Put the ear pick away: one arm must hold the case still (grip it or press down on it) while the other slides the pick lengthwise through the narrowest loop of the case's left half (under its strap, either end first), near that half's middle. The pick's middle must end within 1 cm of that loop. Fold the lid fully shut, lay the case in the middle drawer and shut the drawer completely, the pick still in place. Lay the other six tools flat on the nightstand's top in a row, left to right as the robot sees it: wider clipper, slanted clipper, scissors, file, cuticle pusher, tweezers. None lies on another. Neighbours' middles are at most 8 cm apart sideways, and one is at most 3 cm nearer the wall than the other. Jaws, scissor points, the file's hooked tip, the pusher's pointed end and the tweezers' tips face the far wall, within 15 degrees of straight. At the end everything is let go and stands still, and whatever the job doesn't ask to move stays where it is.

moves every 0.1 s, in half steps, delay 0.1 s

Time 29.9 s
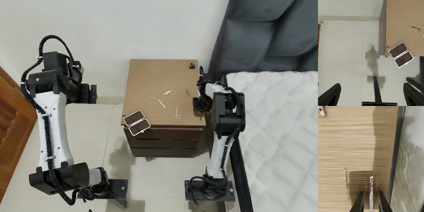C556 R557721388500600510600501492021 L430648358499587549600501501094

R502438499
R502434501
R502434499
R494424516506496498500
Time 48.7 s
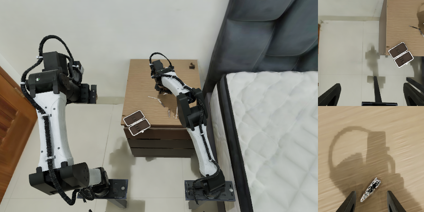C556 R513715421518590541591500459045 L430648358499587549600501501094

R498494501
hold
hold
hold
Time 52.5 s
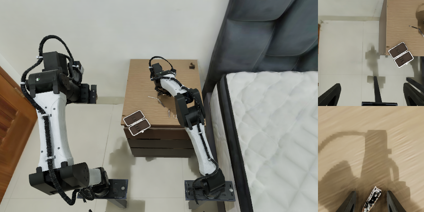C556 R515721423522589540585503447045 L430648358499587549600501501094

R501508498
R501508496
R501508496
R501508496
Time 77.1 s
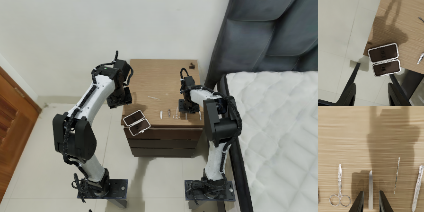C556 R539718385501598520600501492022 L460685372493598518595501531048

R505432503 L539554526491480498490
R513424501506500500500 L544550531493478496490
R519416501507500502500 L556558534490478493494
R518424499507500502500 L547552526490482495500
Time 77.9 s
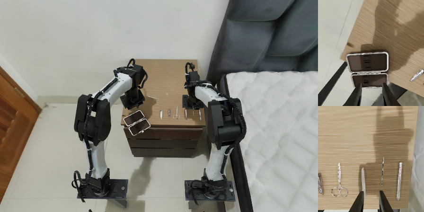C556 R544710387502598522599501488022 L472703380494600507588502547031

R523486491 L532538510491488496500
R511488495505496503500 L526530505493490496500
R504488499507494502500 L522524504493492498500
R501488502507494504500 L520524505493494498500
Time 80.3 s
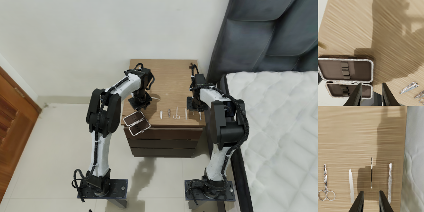C556 R548713386502597524599501489022 L480713384497600500584502554030

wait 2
L500512500
L502524501498502501500
L502534501
L502538501
L503532503
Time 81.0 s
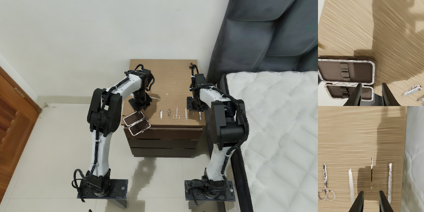C556 R548713386502597524599501489022 L480715383497600498584504554030

L504528505
L506528507
L506526507
L504528505
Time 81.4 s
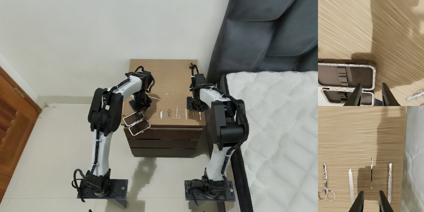C556 R548713386502597524599501489022 L480718383497600498584504554030

L504528505
L504526505
L504522505
L504516505
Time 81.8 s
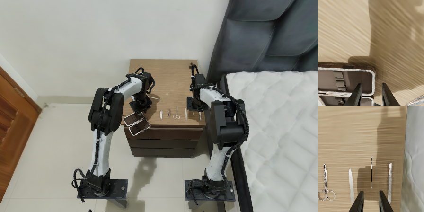C556 R548713386502597524599501489022 L480720383497600498584504554030

L503514503
L503512503
L502512501
L501510504
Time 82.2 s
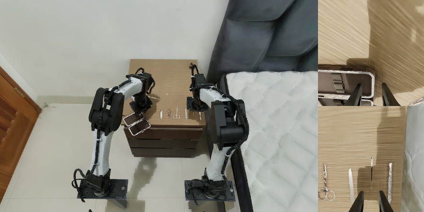C556 R548713386502597524599501489022 L480721383497600498584504554030

L501506504
L501502504
hold
hold
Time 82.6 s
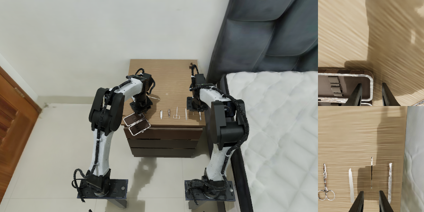C556 R548713386502597524599501489022 L480722384497600500584503554030

L499500498500502500470
L499500498500502500470
L501500502502502499489
hold
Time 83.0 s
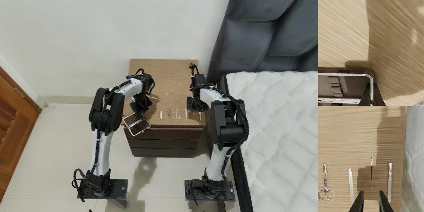C556 R548713386502597524599501489022 L480722383497600499584503554004

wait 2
L502490499
L502480499
L502474499
L502468501
L502464501
L502462501
L515462500502528499496
L528464496502556499496
L537464491502578499496
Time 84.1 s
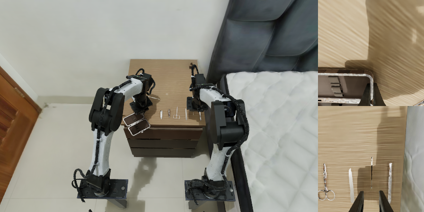C556 R548713386502597524599501489022 L481722383497600499587503549004

L538468487500590500496
L531470485500596500496
L523470485500598500496
L515470481500598500496
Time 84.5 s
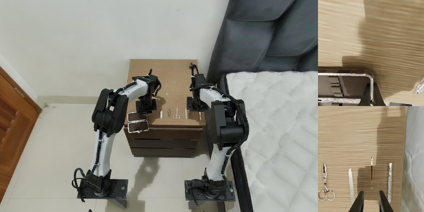C556 R548713386502597524599501489022 L486722381498600500600502508004

L512472476500600500496
L506472471500600500496
L504470470502602499496
L501470468501604498496
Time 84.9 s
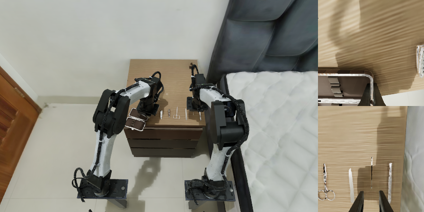C556 R548713386502597524599501489022 L487722378497600500592502461004

L498472465501604498496
L499472473501576496496
L499472484499548496496
L504470491499524496496
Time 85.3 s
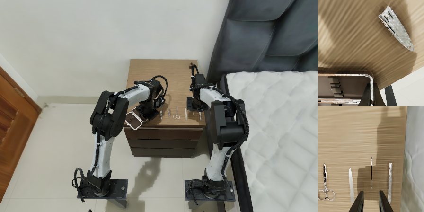C556 R548713386502597524599501489022 L486722375498600500567502426004

L504470493501514496496
L504470493501508496496
L504470493501506496496
L505472495
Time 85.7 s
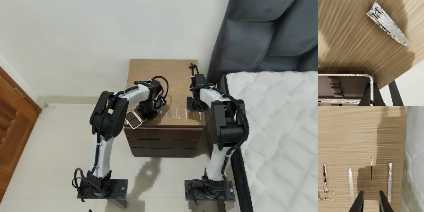C556 R548713386502597524599501489022 L486722374498600500562501421004

L503474495
L498480499
L496488499
L496496501
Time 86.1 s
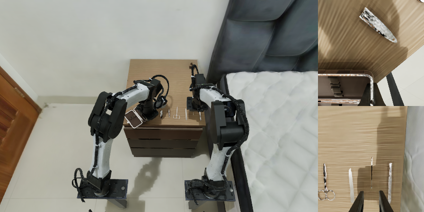C556 R548713386502597524599501489022 L487719373500600500560500420004

L497498503
L497498505
L500498506
L500498506
L500498506
L500498506
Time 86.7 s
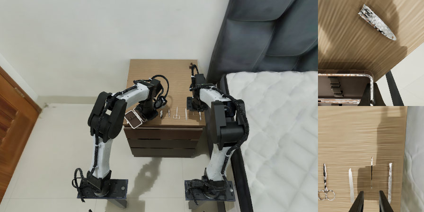C556 R548713386502597524599501489022 L487719373500600499560500420004

L500498506
L500498506
L500498506
L499500504
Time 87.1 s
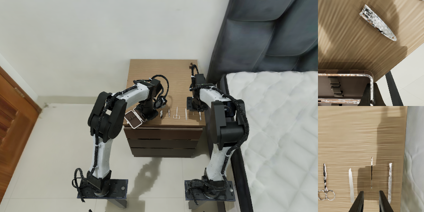C556 R548713386502597524599501489022 L487718373500600500561500421004

L499500502
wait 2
L499508502
L499514502
L499520502
L501526502
L501532504
L501538502
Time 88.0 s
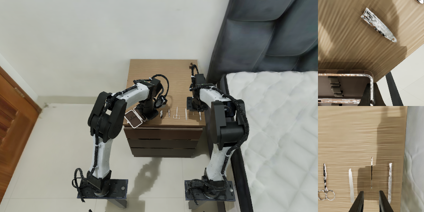C556 R548713386502597524599501489022 L487718374500600501561500421004

L498538499
L495538497
L494536493495500504518
L493536491495500504518
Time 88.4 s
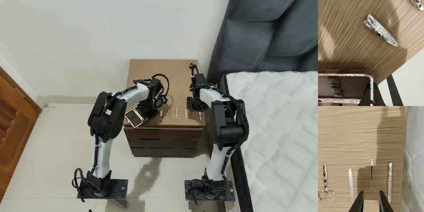C556 R548713386502597524599501489022 L488719375501600502561501421006

L495536491495500504514
L493536491495500504500
L493534491495500504500
L496528495
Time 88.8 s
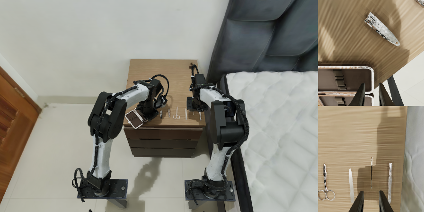C556 R548713386502597524599501489022 L488720374500600502561502421021

L499520496
L499510498
L499506498
L499506498
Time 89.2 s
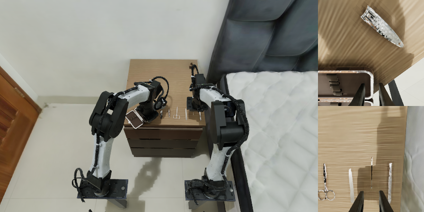C556 R548713386502597524599501489022 L487722374500600501561501421021

L499482498
L499460498
L499446498
L500434500
L500430500
L499430498
L492426500491480492500
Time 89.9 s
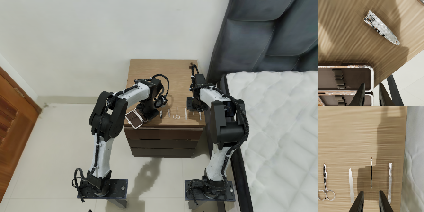C556 R548713386502597524599501489022 L487719374499600500561501421021

L485418504484460486500
L482424509477440477496
L476442505469428471500
L479464493463426467494
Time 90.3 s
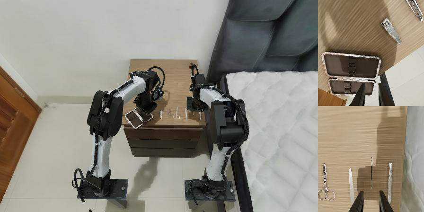C556 R548713386502597524599501489022 L485711378505600498574495433019

L487474489462426463500
L495472491469428459500
L501470498475428457500
L503472497479430456495
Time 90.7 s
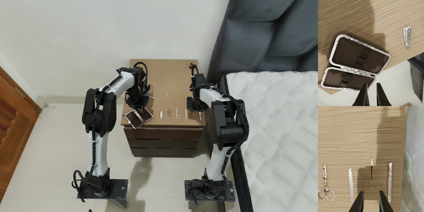C556 R548713386502597524599501489022 L480710379521597488591476467014

L505468505487432454495
L509458516497434453500
L510444526508436454500
L510438535514438454500
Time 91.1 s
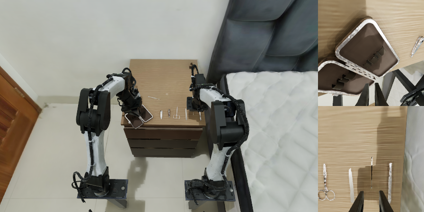C556 R548713386502597524599501489022 L477715377539591487592461505009

L509438539518440455500
L510442541519442457500
L508446543521444458500
R501512502 L509446545524450462500
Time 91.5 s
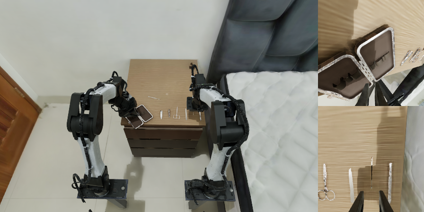C556 R548713386502597524599501489022 L475716378553585502580449532009

R501526504502502499500 L507446548525454464500
R501536504 L504446551528456467500
R500542508 L504448549530460468500
R500542515 L503454547529464471491
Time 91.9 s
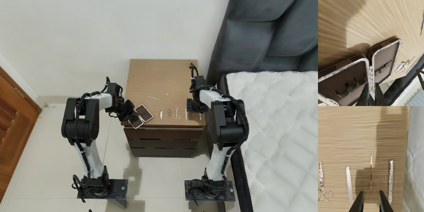C556 R548715384502597523599501489022 L475718379559579518564441549009

R499544517 L501468548528468475491
R498536515 L503462545528480482500
R498524515 L503456539523488487500
R501516516 L501456533521494492500
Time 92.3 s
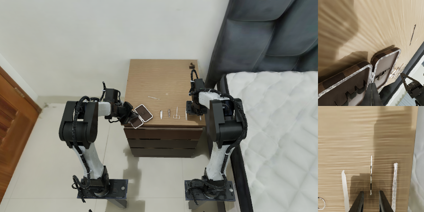C556 R548720384502597523599501489022 L475719381562572531550433554000

R500512515 L500456529519498494500
R499514513 L500458523516500498500
R499514511 L499460519516500498500
R500512508 L501462516514500498500
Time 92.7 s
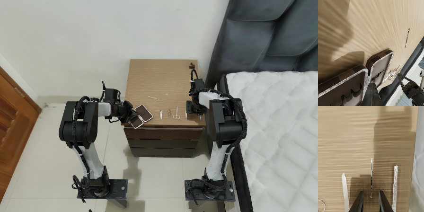C556 R548720385502597524599501489022 L475719383562570534549431554000

R500508506 L501464516512500497500
R499504504 L501474510508500498500
R501504504 L502486506
R500504500 L503492503
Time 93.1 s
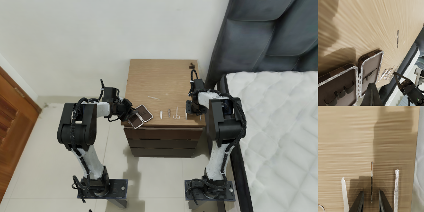C556 R548721386501597525599502488022 L475715385562568538548428551000

R501504498 L503494503
R499504498 L503494503
R501504498 L503494503
R501504498 L503494503
R501504498 L503494503
R499504498 L503496503
R499504498
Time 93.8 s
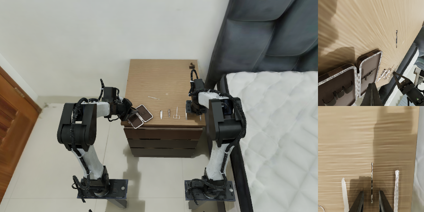C556 R548721386501597525599502488022 L475714385562568538548428550000

R499504498
R501504498
R501504498
R501504498498500501477
R499504498498500501478
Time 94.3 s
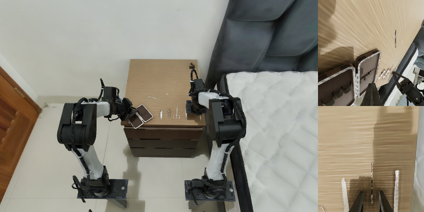C556 R548721387501597526599502488015 L475714386563568538547428550000

R501504496498500499492
R502504493
R502504493
R502504493
R502480493
R502456493
R502442493
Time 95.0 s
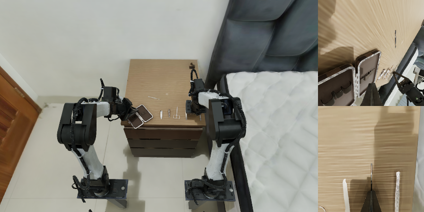C556 R548721387501597526599502488001 L475714386563568538547428550000

R503430497
R503424503
R503422503
R503428503506500500500
